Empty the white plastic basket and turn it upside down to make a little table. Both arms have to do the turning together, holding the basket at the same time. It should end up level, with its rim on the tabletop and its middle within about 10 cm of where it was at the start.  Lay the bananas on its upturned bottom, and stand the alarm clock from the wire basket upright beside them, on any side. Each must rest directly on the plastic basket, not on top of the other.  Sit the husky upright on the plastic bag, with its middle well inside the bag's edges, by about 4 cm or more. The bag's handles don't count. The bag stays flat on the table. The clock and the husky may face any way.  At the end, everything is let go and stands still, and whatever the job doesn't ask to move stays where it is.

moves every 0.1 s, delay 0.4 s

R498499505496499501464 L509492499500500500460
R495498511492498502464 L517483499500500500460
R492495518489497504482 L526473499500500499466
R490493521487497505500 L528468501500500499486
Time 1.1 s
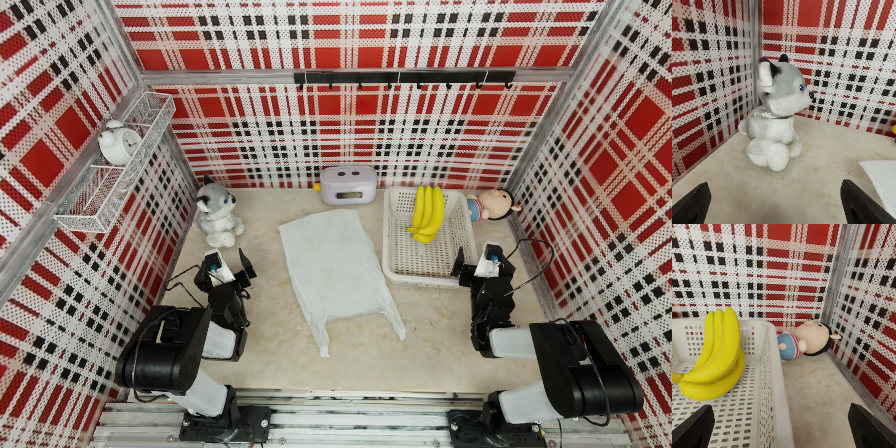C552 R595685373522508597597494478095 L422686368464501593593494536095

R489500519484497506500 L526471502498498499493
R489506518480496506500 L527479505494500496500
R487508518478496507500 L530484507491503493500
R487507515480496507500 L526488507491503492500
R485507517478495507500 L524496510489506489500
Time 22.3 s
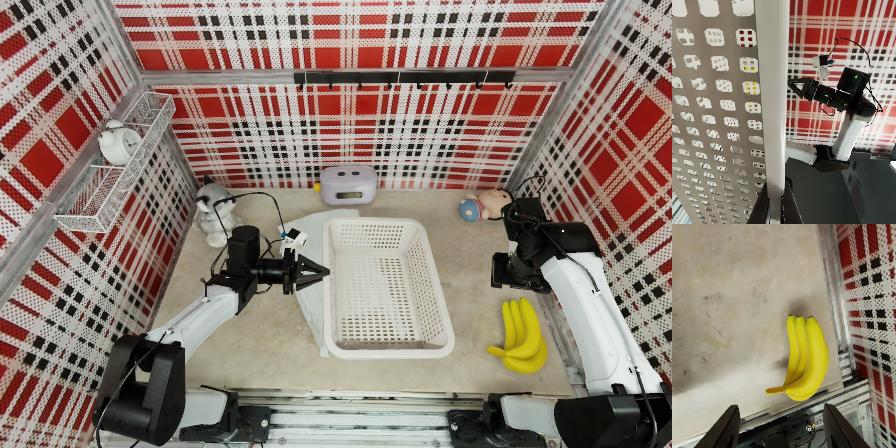C552 R596664340523595522595483475059 L494664342599511502511401503009

R460491496498492515500 L500495499
R457495494498492516500 L500495500
R461496494498493515500 L500496501
R460495494500494516500 L500496501
R460494495501495515500 L500497501
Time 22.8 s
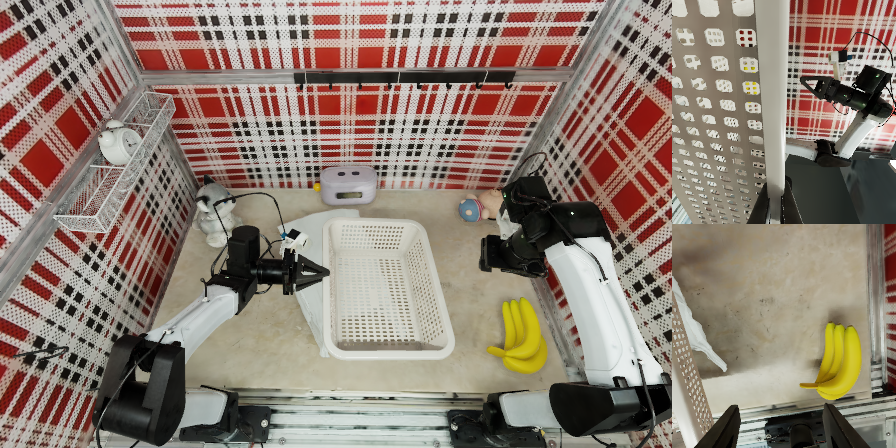C552 R584656343503596527599501485059 L494664342599510501510401503009

R460494495503495515500 L500497501
R470496496502497511500 L500497501
R477502496501498510500 L500497501
R480506498501498508500 L501497501
R480509498500498507500 L501497501
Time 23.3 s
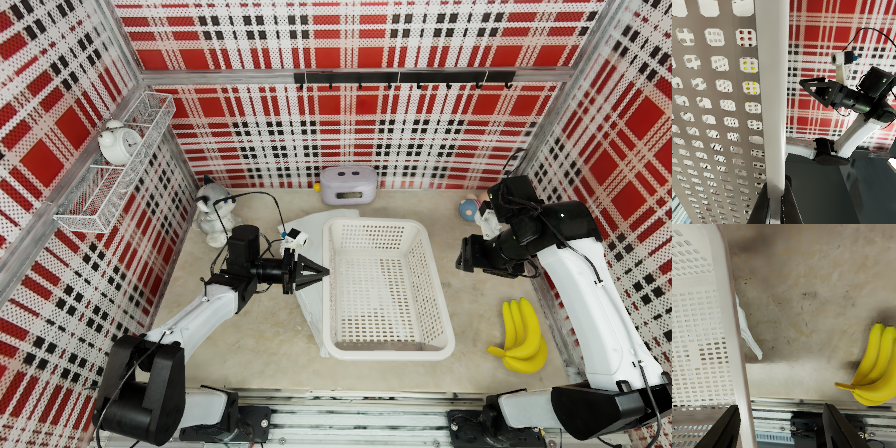C552 R569655342483595528598519494059 L494664341599510501510401503009

R481506499501498507500 L500497501
R484504500502498506500 L501497501
R489505500501499504500 L501497501
R492506500501499503500 L500497501
R494507500 L500497501
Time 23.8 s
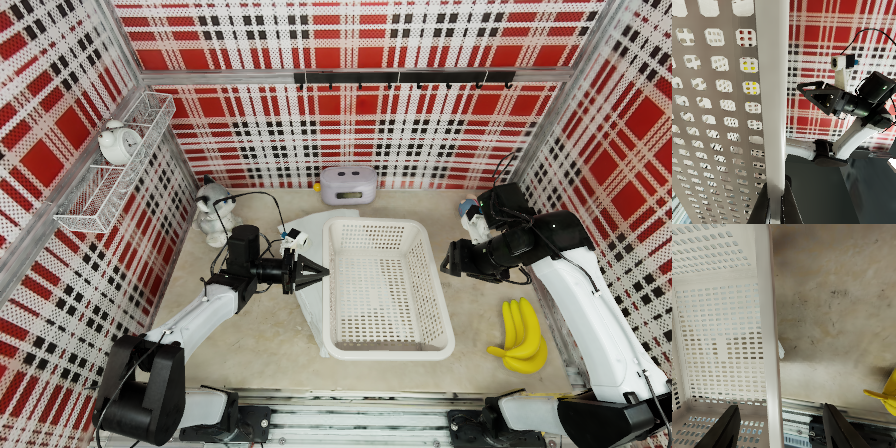C552 R562657340474592528596528497059 L494664341599510501510401503009

R494509499 L501497501
R495505499 L501497501
R495502499 L501497501
R495500500 L501497501
R496500499 L501497501
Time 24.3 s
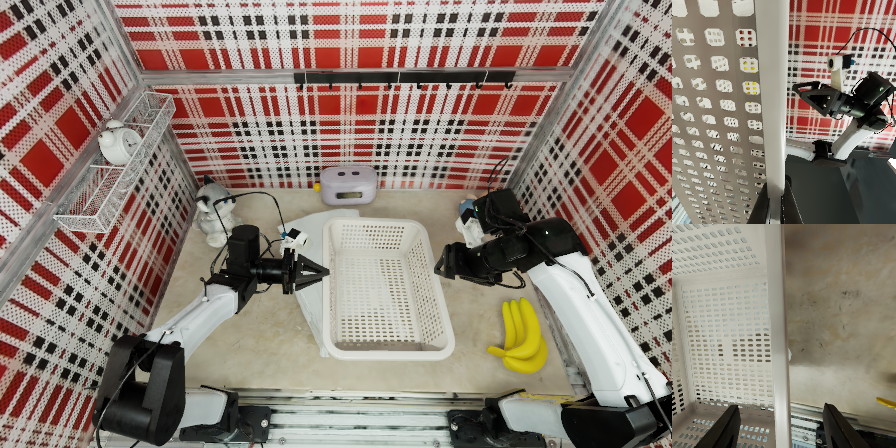C552 R560660341472591529595531497059 L494664341599510501510401503009

R496501498 L500498501
R496501498
R496501498
R496501497
R496501497
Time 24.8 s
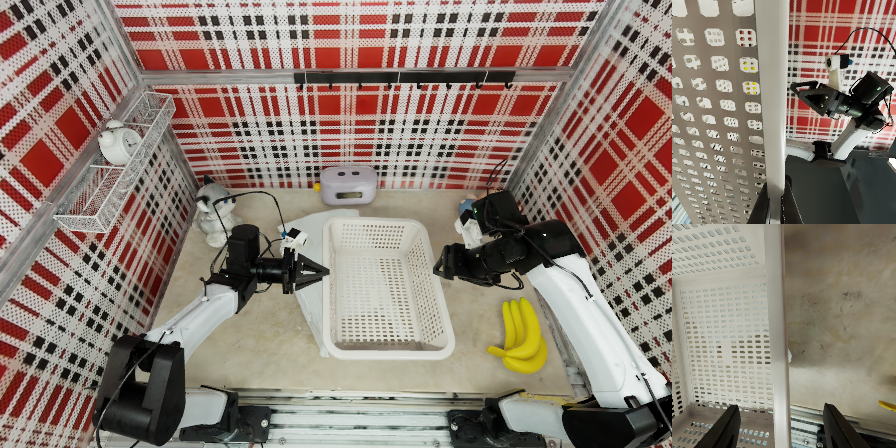C552 R560660341471591530595531498059 L494663342599510501510401503009

R496501497
R496501497
R496501497
R497501498
R498500499
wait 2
R498505502496498500500
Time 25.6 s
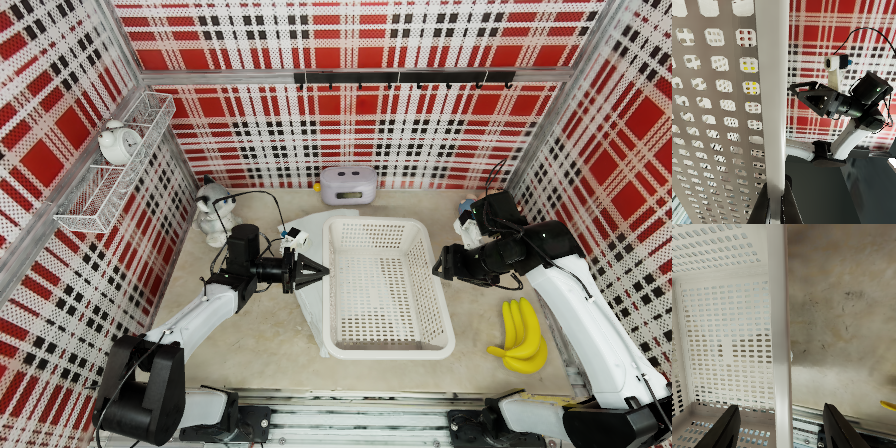C552 R559660340471591529595531498059 L494663342600510501510401502009

R496510504491497500500
R493517508484495500500
R492522510479492499500
R492524505479492500500
R494524497479492500500
R495519491483493500500
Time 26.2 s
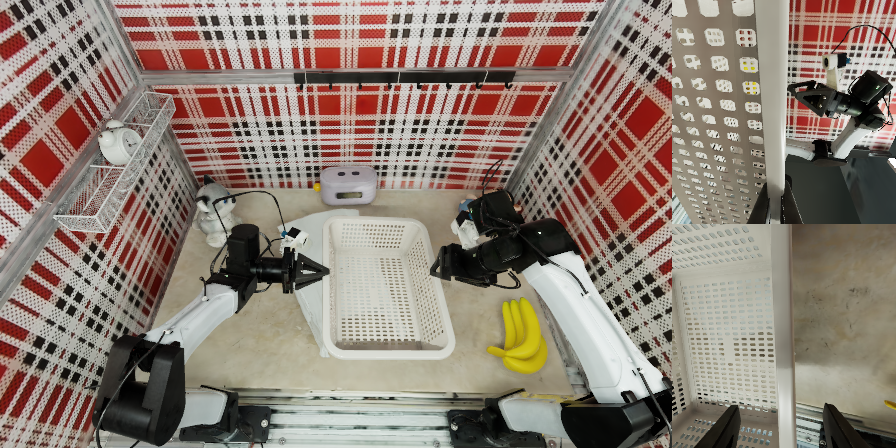C552 R557663342469592523595532498059 L494663342600510501510401502009

R496514492486494500500
R498507494491496500500
R500503495494497500500
R502499495496498500460
R502499496496498500460
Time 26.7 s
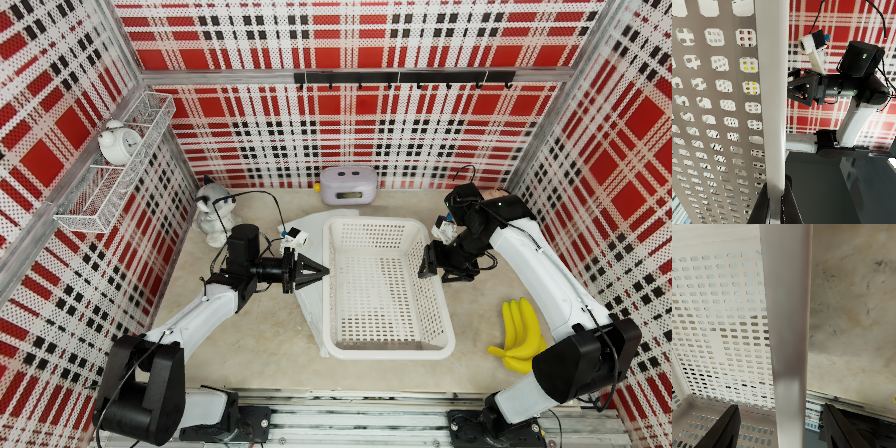C552 R554672344468595499595531498059 L494663342600510501510401502009

R502499497497498500461
R499498497497498501480
R499499497496500501485
R499499498496501501485
R499499498496501501485
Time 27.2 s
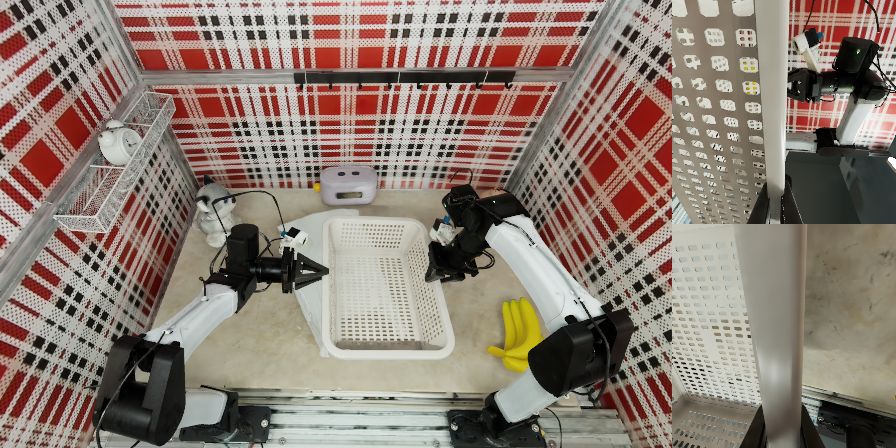C552 R554673343469595496595531499017 L494663342600510501510400502009

R499499498496501501490
R499499498496501501490
R499499498496501501490
R499499497496501501490
R499497498499501501490 L501498500504499500492
R500494500502500502490 L502495500507498500492
R500488504508499502490 L503488501512498501492
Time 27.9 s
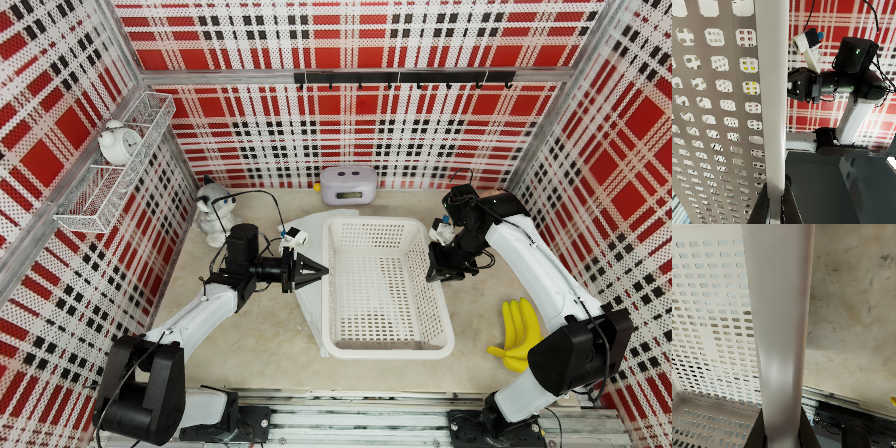C552 R554673344469595496595531501016 L494663342600510501510400503009

R501481509514498502490 L504481502518497501492
R501473514520498503490 L505473503525496502492
R502467518525497503490 L505468505529496502492
R500465521527497503490 L504465507532495502492
R499465524527496503490 L503466509532495503492
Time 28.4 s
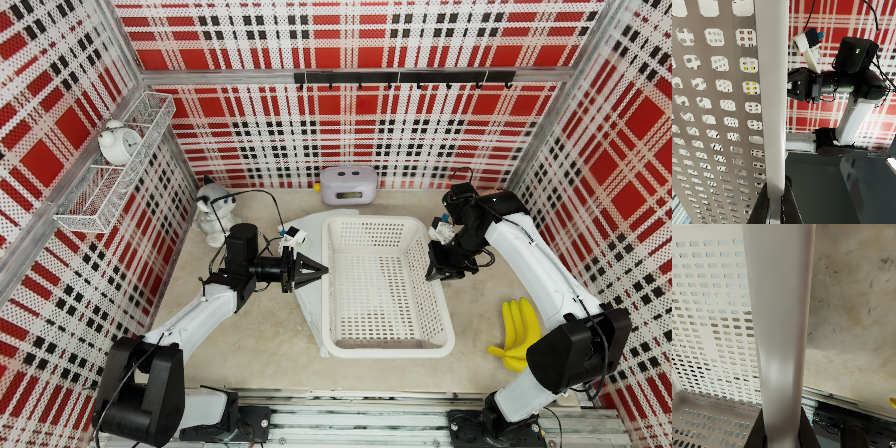C552 R554672345469595499595531503016 L494662342599510502510400500009

R498464526527496503490 L502466511532495503492
R497463528528497504490 L501465512533495503492
R496461527529497504490 L500464512534495503492
R495460527529497504490 L499463512534495503492
R494459527529497504490 L498463513534495504492
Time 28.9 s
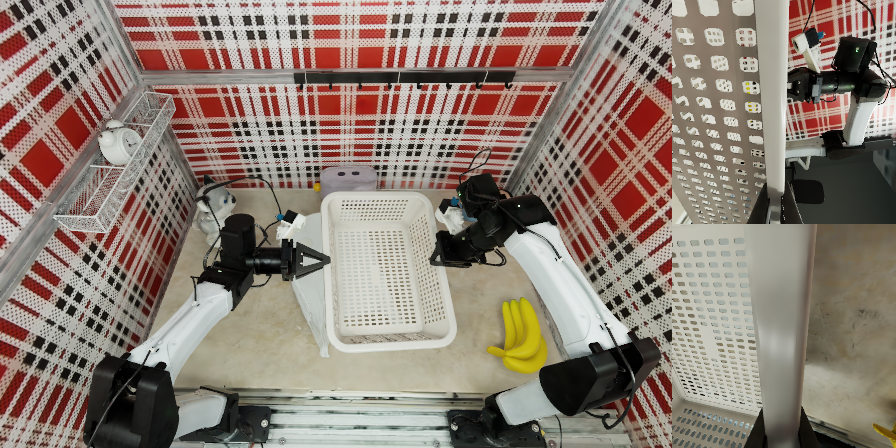C552 R555660352466591525594531515016 L495650344599511508513405471009

R493460528529496504490 L497464514534495504492
R491460529529497504490 L496464515534495504492
R490460529528497504490 L495465516534495504492
R490460529528497504490 L495465517534496504492
R490459529529497504490 L495465518534497504492
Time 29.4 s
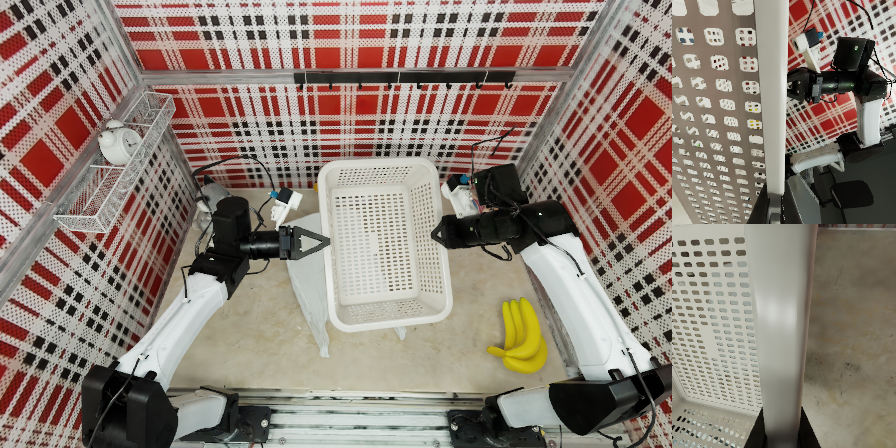C552 R554646361462576552592526528016 L495638348598510515517420442009

R489460528529498505490 L494466518534498505492
R488459527529498505490 L494465518534498505492
R488457526529498505490 L493464517535498505492
R487456525530498504490 L493464516535498505492
R487456523530498504490 L493464515535498505492
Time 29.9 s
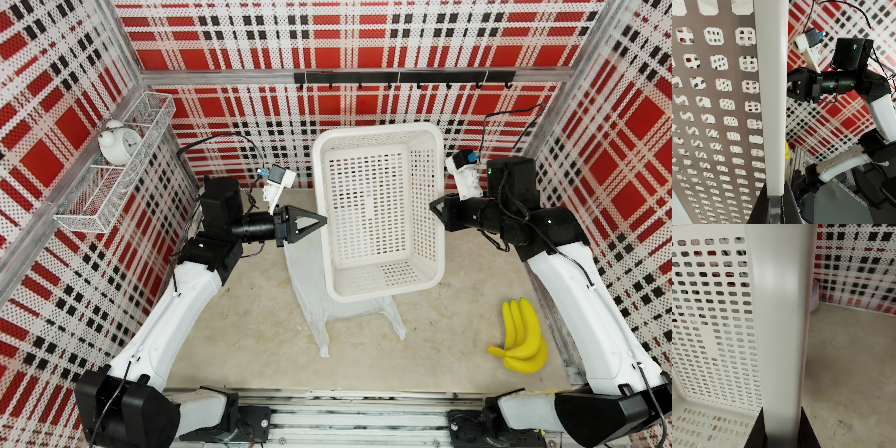C552 R552633371457554572590520539016 L493626353597508522523444420009

R487456522530498504490 L493465515535498505492
R487457521530498505490 L492466515535498505492
R486458521530498505490 L491467515535498505492
R485460520529498505490 L491468516534498506492
R485461519529498505490 L491468515534499506492
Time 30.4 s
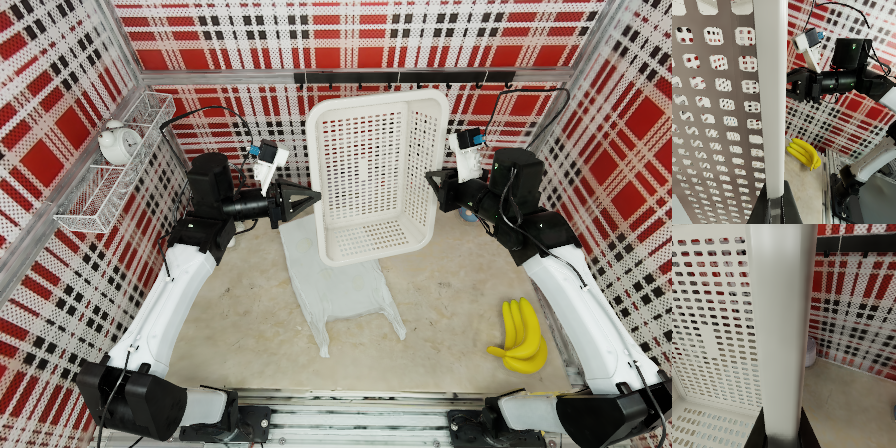C552 R549618380453525584588510546016 L491614359596506526527474407009

R486461516529498505490 L491469513534499506492
R486463514529498505490 L491471512534499506492
R486465511529498505490 L491472510533499507492
R487465509529499505490 L491472510534500507492
R487466506529499505490 L491473508534500507492
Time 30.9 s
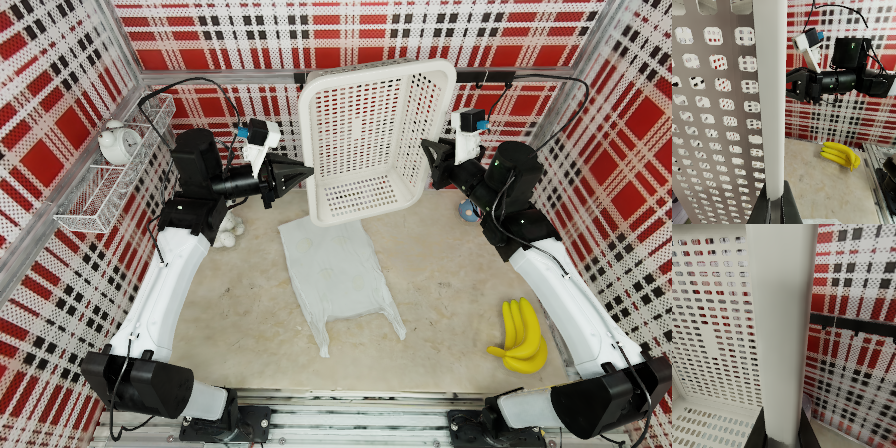C552 R544603389450493586587499550016 L487603365595502530530509405009

R487466504529499505490 L491474506534500507492
R488466501529499505490 L492474504534500507492
R489466499530499505490 L492474503534500507492
R490468496529500505490 L493476501534501507492
R490470494529500505490 L493478500534501507492
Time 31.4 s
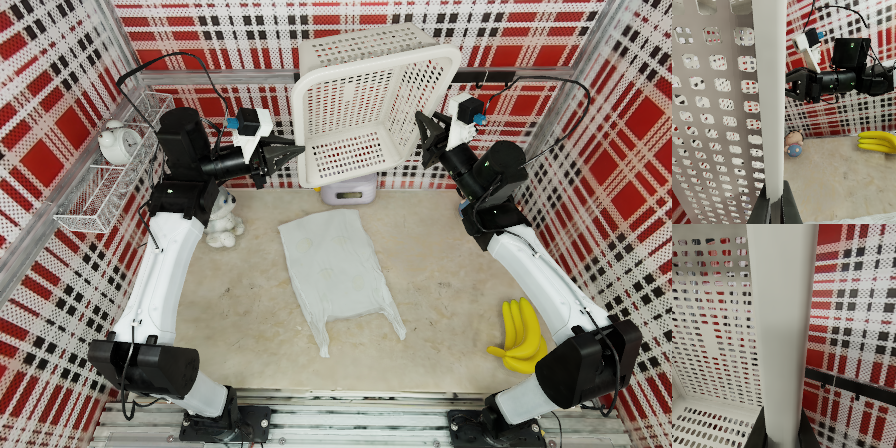C552 R540591395450462578586489550016 L483595370595499533530540414009

R491474491529500505490 L493480499534501508492
R491476490529500505490 L494482498534501508492
R492480488528501506490 L494484497533502508492
R491483487528501505490 L494487496532502508492
R492488485526501505490 L494490494531502508492
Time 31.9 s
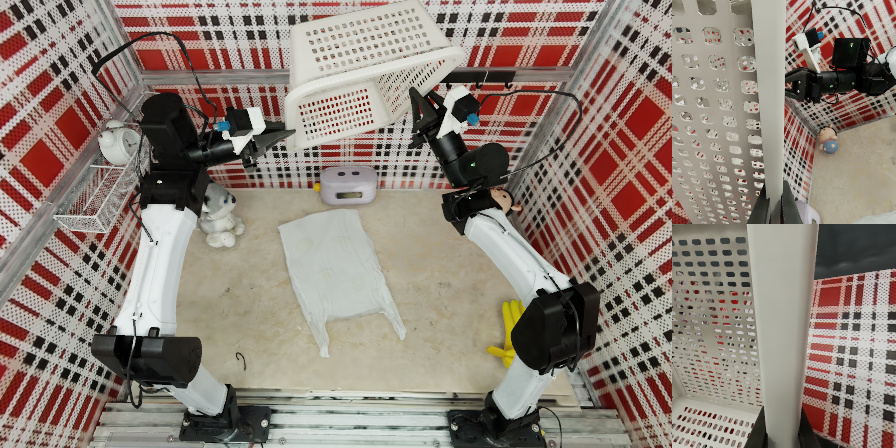C552 R536579396452435559586479547016 L480587372594495534528569433009

R493491485523501505490 L496492494528502508492
R494495487518501503490 L497495494522502507492
R494498489515500502490 L497497494519501506492
R493500490514500502490 L497499494518501505492
R492501491512500501490 L496501495516501505492
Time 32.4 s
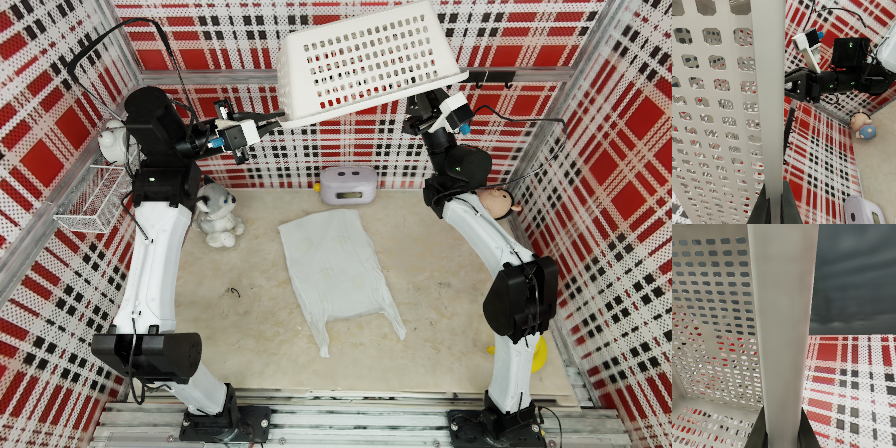C552 R534571393458415532588471539016 L477582371594491532522590462009

R491503493510500501490 L496502495514500504492
R491504494508499500490 L496503495512500503492
R491505497505499499490 L497503496508499502492
R491506500 L497503497505499502492
R491506503 L497503499
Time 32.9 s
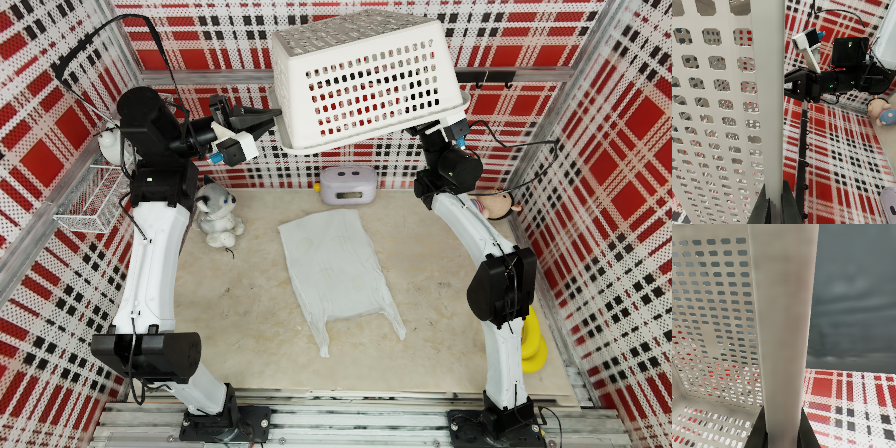C552 R534568388463408514590468531016 L477580369595490529516597481009

R490506504498499498490 L497503500
R490507506497499497490 L497504501
R490507507497499497490 L497504501
R490507507496499497490 L497504501
R490507507496499497490 L497504502
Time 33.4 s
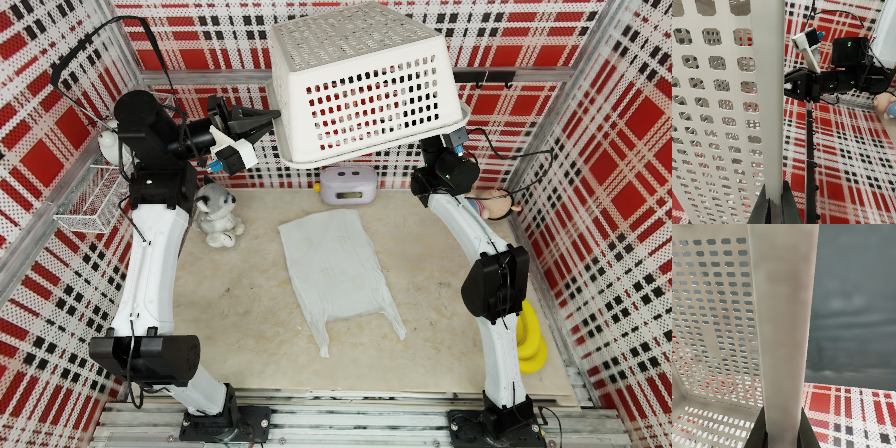C552 R535568386464407508590468529016 L476580368595489528515598487009

R490507507496499497490 L497504502
R490507507496499497490 L497504502
R490507507496499497490 L497504502
R490507507496499497490 L497504501
R492505506497499498490 L498503501
R493503505498499498490
R495502504
R495502504
R495501503
